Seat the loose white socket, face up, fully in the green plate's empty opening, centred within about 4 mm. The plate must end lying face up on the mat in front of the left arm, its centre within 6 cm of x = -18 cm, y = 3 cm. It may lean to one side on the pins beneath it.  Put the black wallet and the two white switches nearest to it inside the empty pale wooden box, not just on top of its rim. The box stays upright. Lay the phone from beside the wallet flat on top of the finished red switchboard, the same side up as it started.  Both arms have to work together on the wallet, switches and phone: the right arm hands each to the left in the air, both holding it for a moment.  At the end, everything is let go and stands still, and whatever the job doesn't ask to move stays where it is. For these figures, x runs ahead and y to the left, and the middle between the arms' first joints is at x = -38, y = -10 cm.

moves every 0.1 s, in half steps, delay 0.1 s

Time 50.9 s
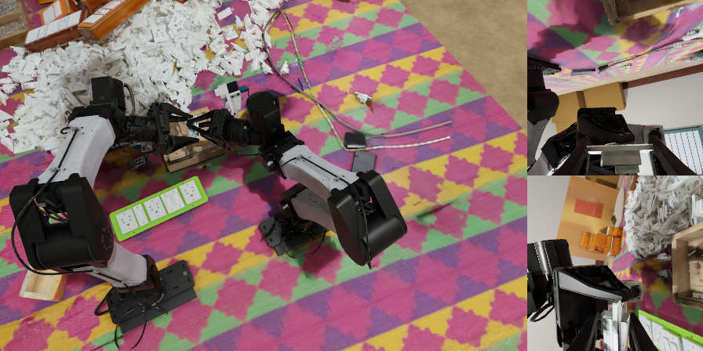C565 R459666359404514524519597518030 L461669358583546530477480595055

L502498496498502499488
L501498498498502499488
hold
hold
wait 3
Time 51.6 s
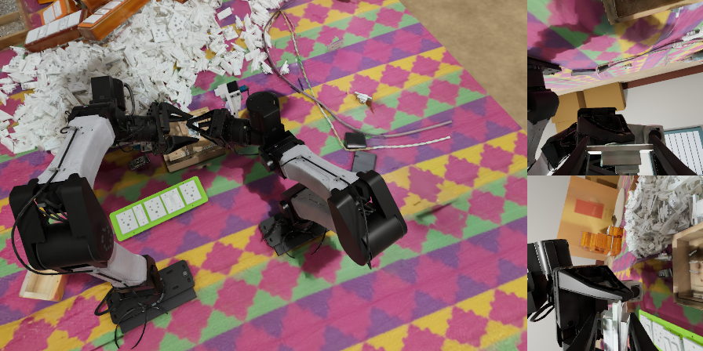C565 R459666359404514524518597518030 L461669358583547530477480595055

hold
R502504501
R503504499
R503504499
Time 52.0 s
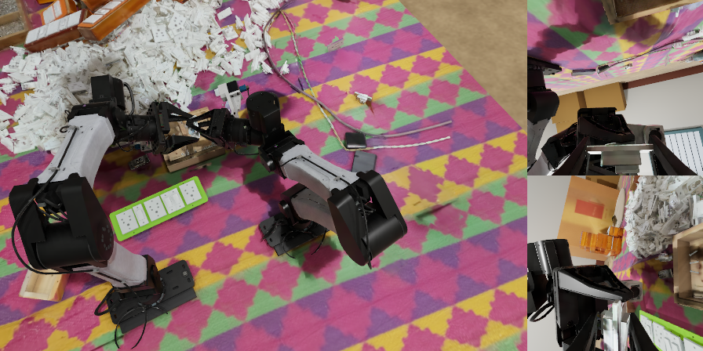C565 R459666359404514524518597518030 L461669358583547530477480595055

hold
R501504498501500498538
R501502498501500498538
R501502498500500500525
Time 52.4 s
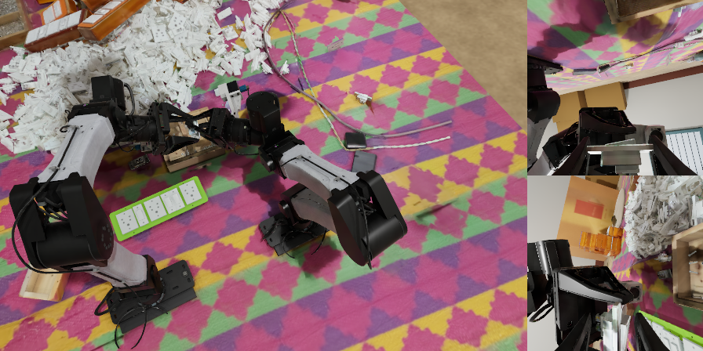C565 R459666359404514524519597518041 L461669358584547529478481596055

hold
L498502504
L498502504
R527496505 L477490497
R554488509 L456480489
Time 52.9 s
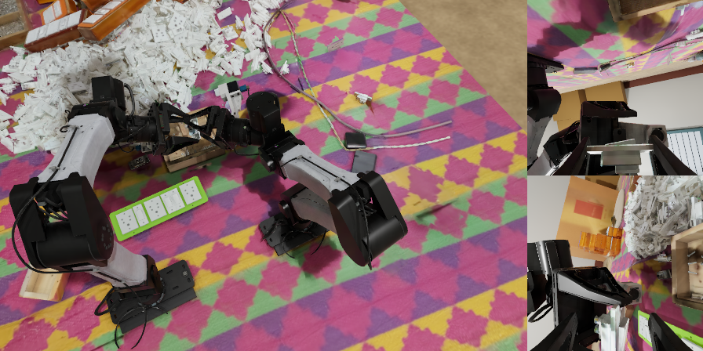C565 R459666359404514524519596518066 L461669358584546528478481596055

R578500515503510490500 L439486474509494509490
R580516507504518479500 L429498459513490518490
R548520493498510481500 L455506457510494516490
R549526496497514476500 L454508450512494524490
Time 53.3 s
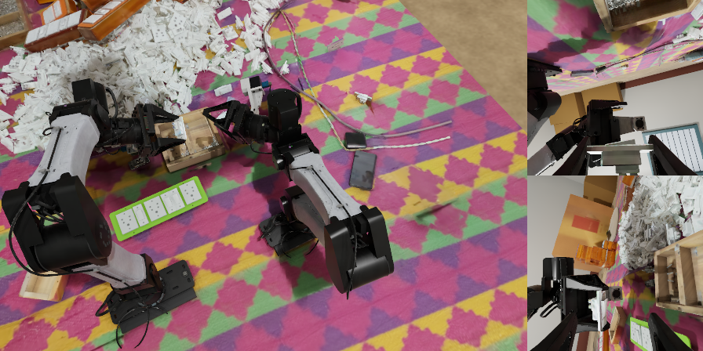C565 R472664363408516536524595520066 L453667356582547534475477594055

R561530504496520469500 L445514449516492531490
R553526507498518474500 L450518457510492528490
R559528508497520471500 L445520454510492530490
R566534507495520466500 L441524452510492534490
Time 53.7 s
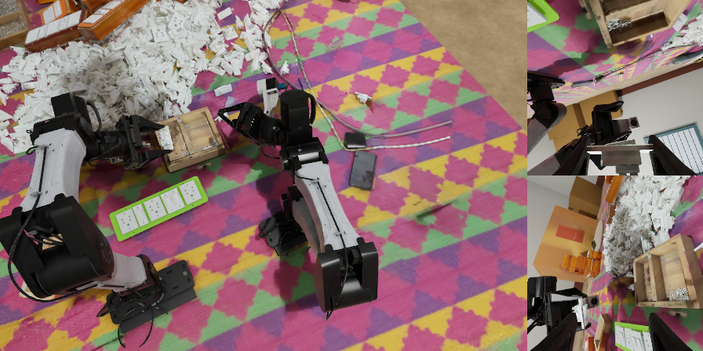C565 R480667364415525547537591519066 L446667350576551541473467591055

R557526507496518473500 L448524456507492530490
R560522506497518467500 L444522451508492533490
R565528504496516464500 L439524448508494538490
R556520504496514469500 L447524455504494531490
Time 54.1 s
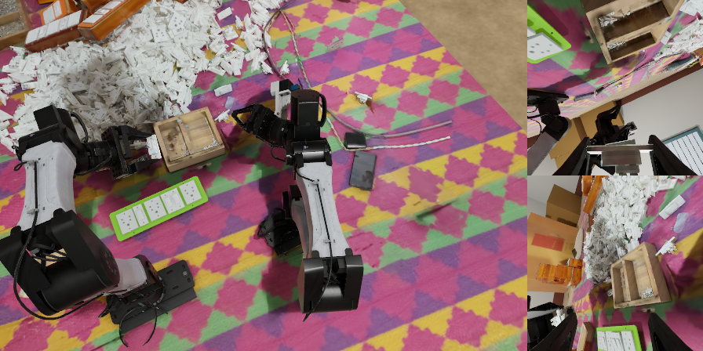C565 R490670366426538556552584512066 L437669345567557547473459587055

R564526506492514467500 L443526449501496534490
R566532502490512463500 L441526445501496537490
R558524505491510469500 L446526448500496531490
R561524504490510466500 L445526445498498535490
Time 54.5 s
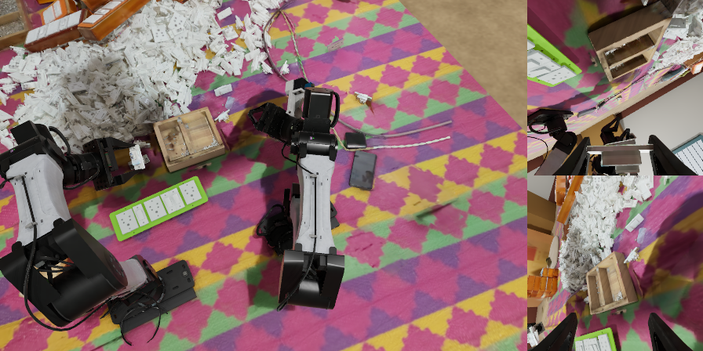C565 R500674369440550562566575504066 L428672339556563553475452584055

R565524504487508464500 L442526441497500537490
R558520505487508469500 L447526446497498532490
R566522507486508466500 L442526441493500535490
R570524504482506464500 L441528439493502537490
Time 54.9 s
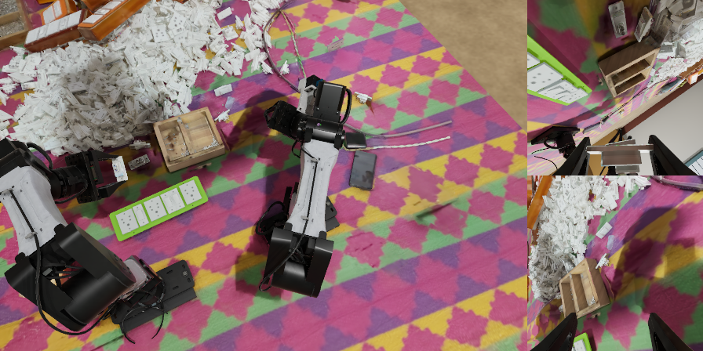C565 R510677371454562563578563495066 L419674334546569556479448582055

R565518504485504468500 L446526443492502534490
R569520506481504468500 L442526441489502535490
R572522505477502466500 L440526438489504535490
R565518504480502469500 L445524440488502532490
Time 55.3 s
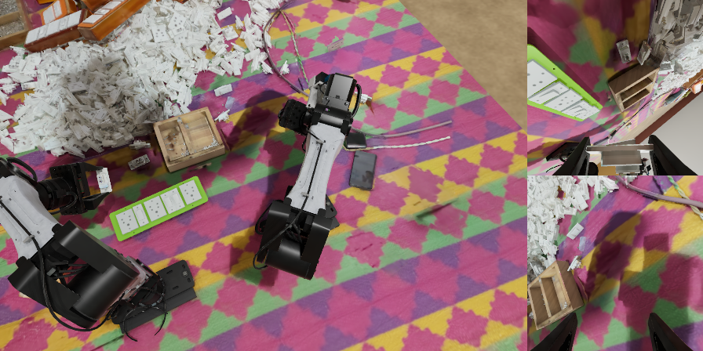C565 R520680373467574559587548488066 L409677327534575556484445582055

R572520505475500469500 L441524440485504533490
R577524503473498468500 L439526440484506532490
R568516503476498472500 L443522444483506529490
R570518504472496472500 L437522443481506528490
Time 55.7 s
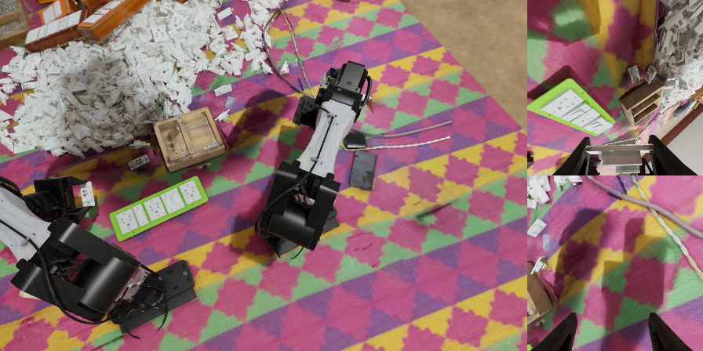C565 R532684375480585549593533481066 L400679320523581554490446584055

R575520502469494473500 L431520442480506530490
R569518501469496477500 L436518445481504528490
R572522499465494480500 L433518443479506528490
R573522497463492481500 L426518442477508528490
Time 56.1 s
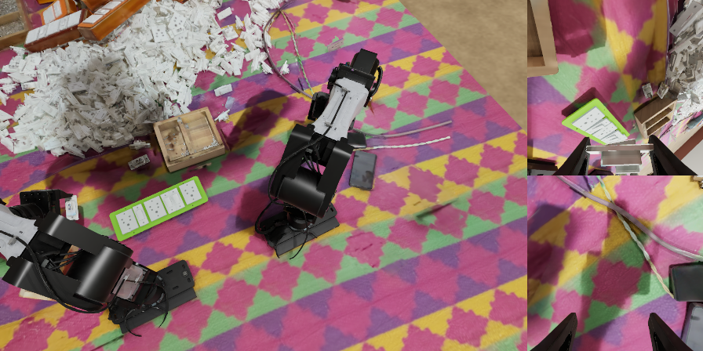C565 R542687378490592539596519480066 L392682314516585550495450587055

R566520498465492484500 L429516446477506527490
R565522495462490487500 L428518443476506526490
R561520491463490490500 L434516444477508524490
R560518492463490493500 L433516446477506522490
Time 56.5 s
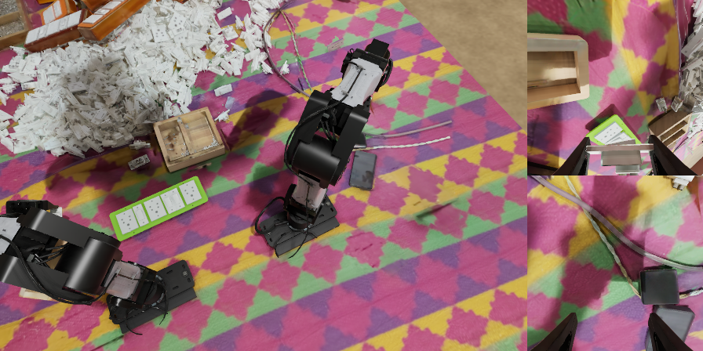C565 R553690380498597524598507481066 L383685308510590544501456590055

R539514484471492496500 L448512458481506520490
R530512481471492499500 L458514463483506516490
R523510481472494502500 L464514468484504514490
R525512486474496502500 L466516469485502512490
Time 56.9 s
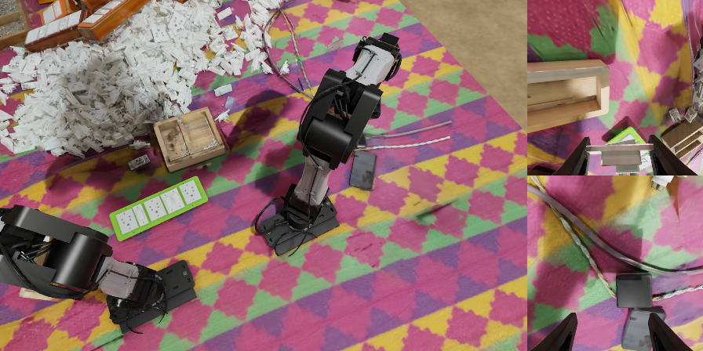C565 R562692382503599512599499486066 L376688303505593538506462592055

R520514483476496503500 L468514470486502511490
R514512480478496504500 L472512472486502511490
R512508481479496505500 L473510473487502509490
R511508483479498505500 L475508474488502510490
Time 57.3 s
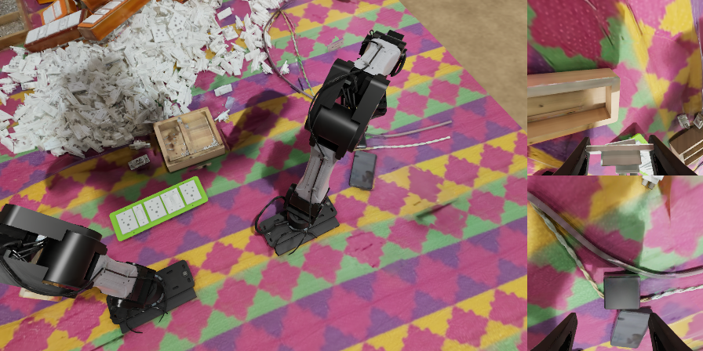C565 R566693383504600505599497489066 L373690301503594535507465593055

R511510483479498505500 L473508473488500510490
R509510482481498506500 L474508476488500510490
R504508479483500507500 L480506478489500508490
R497506479486500506500 L483504480489500508490
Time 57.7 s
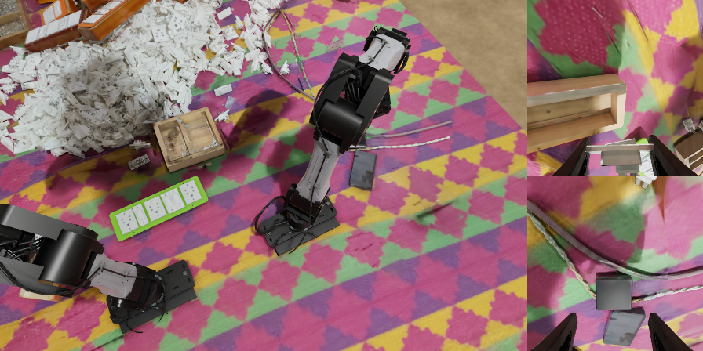C565 R569694384505600501599496491066 L371691300502594533508466594055

R495504479487502507500 L487500482490500506490
R492506480489502508500 L487500482490500506490
R491506482489502508500 L489500483490500506490
R493504483489502508500 L489500483490498506490
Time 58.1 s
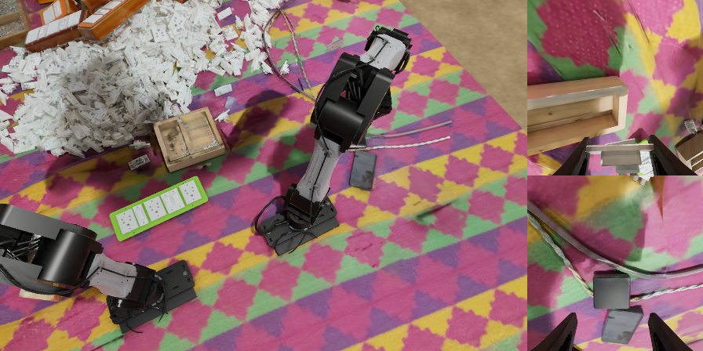C565 R569694383505600499600495491066 L371692299502595533509467594055

R494504486490502506500 L489498486493498505490
R495504488494502504500 L492498489495498504490
R495502493 L495496493
R497500496 L499498497
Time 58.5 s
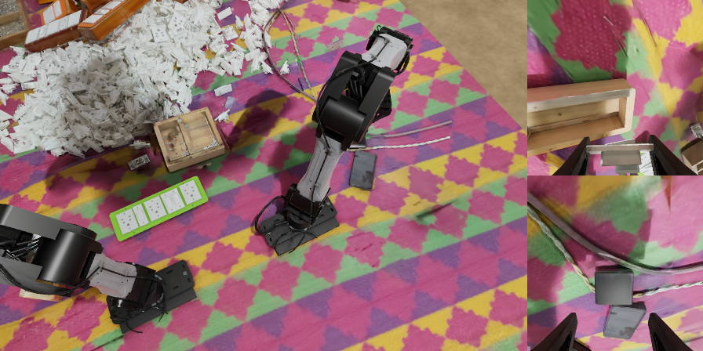C565 R569695382502600495600498491066 L370692297500596529509471595055

hold
hold
hold
hold
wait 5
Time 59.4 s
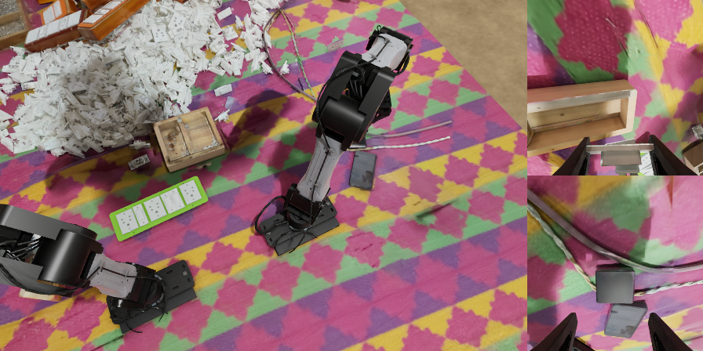C565 R569695381502600495600498490066 L369692297499596529509471595055

hold
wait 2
R501530494510498498500 L504522497501502507490
R501554489517498497500 L505540494502502514490
R503550490517498497500 L506540492500502513490
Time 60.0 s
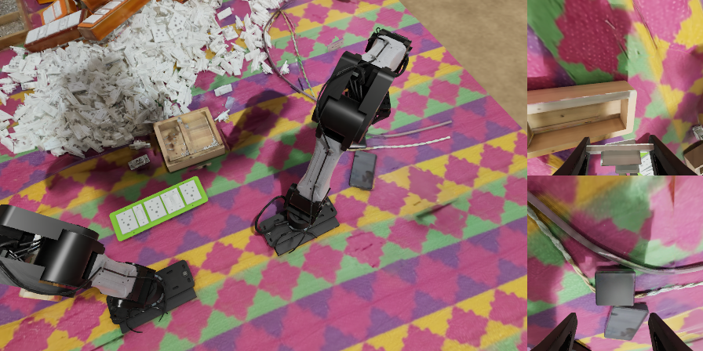C565 R568698380501600494599498490066 L370693297497596529510471595055

R512536511519496494500 L496536495501502512490
R517526529520496492500 L484530501500502509490
R510528525516496495500 L487532500499502506490
R506518519513496497500 L491526500
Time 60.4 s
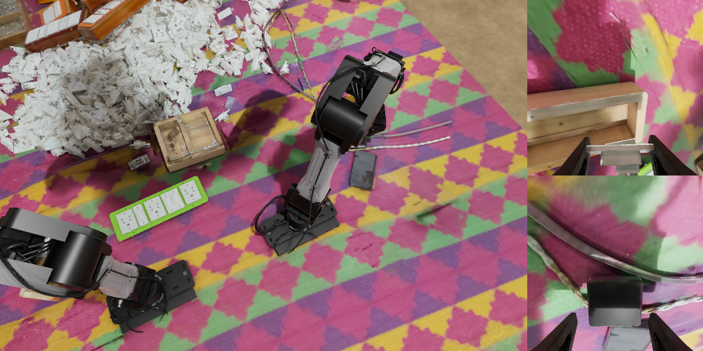C565 R568706377503600497599497490066 L371698296493595530512471595055

R505516516509496500500 L495530502
R503514513508496502500 L496534503
R500518509505496503500 L499538502
R498522504 L501538503
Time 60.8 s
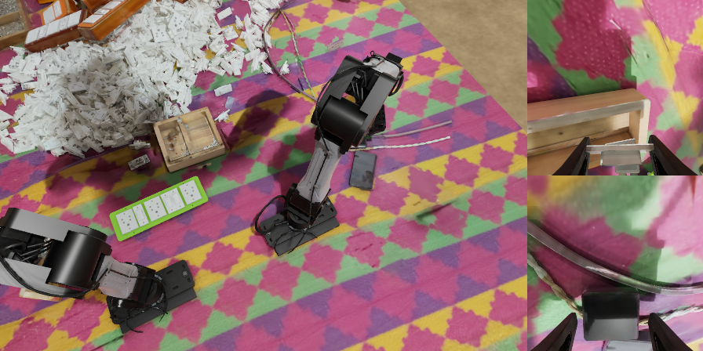C565 R570708379505600501599495490066 L370700296490595530513471595055

R498524504 L500536504
R498522504 L500532504
R498520504 L501530503
R497520505 L501530503
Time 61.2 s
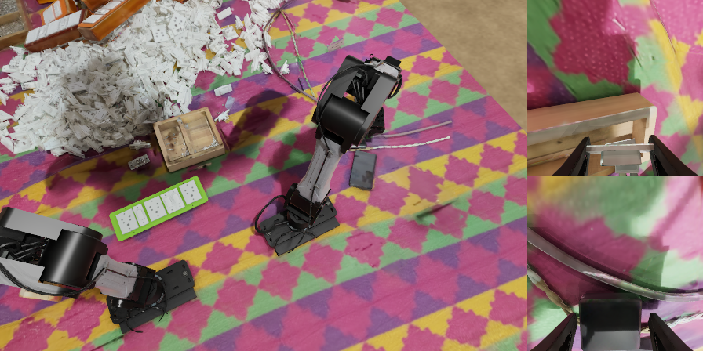C565 R570710379505600501599495491066 L369703297490595530513471595055

R496518503 L504526502498498495490
R496516503 L506524501498498495490
R496512503 L506520501498498495490
R496508503 L506518501498500495490
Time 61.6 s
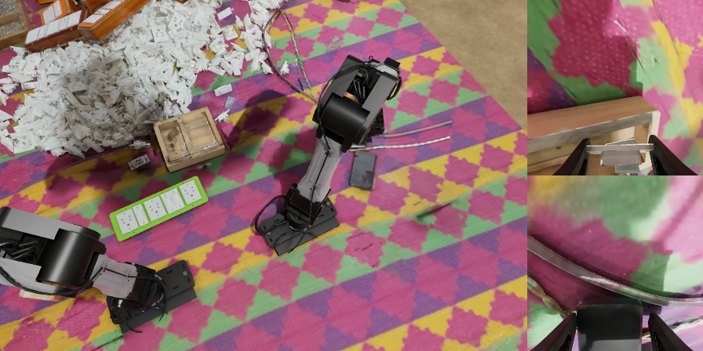C565 R570711379506600502599495491066 L369704297490595531513471595055

R495508502 L506516501498500495490
R495508502 L506516501496500494490
R495508502 L505516503498498495490
R497506501 L504512502
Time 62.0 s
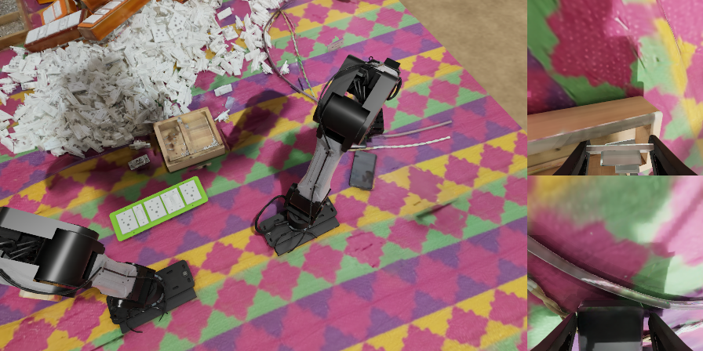C565 R570712379505600502600496491066 L369705297491595530513471595055

L503506499
hold
hold
hold
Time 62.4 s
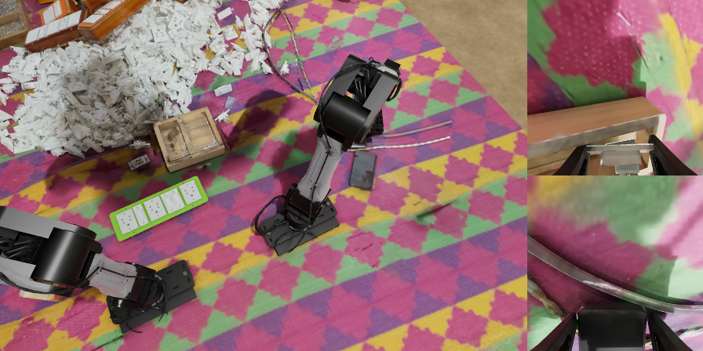C565 R569712380503600503600497492066 L369706297492595530512471595055

hold
R500500500500502500476 L502500501498502499514
R500500500500502500476 L502500501500502500505
R500500500500502500486
R500500500500500500486
